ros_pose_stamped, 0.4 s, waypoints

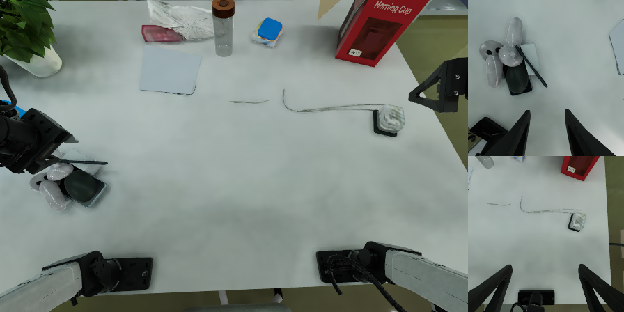R 277 -351 317, 51 -1 -86, 1 -100 2, 94. L 262 372 179, 28 8 -96, 76 -62 17, 50. Camera 67 10 559, 40 -3 -91, -3 -100 1
right_pose: {position: {x: 0.2774, y: -0.3508, z: 0.3169}, orientation: {x: 0.964, y: 0.009, z: 0.265, w: 0.007}}
right_gripper: {position: 0.0940}
left_pose: {position: {x: 0.2624, y: 0.3721, z: 0.1792}, orientation: {x: 0.889, y: 0.434, z: 0.144, w: 0.025}}
left_gripper: {position: 0.0501}

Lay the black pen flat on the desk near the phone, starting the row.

left_pose: {position: {x: 0.2614, y: 0.3807, z: 0.1368}, orientation: {x: 0.782, y: 0.607, z: 0.143, w: 0.013}}
left_gripper: {position: 0.0363}
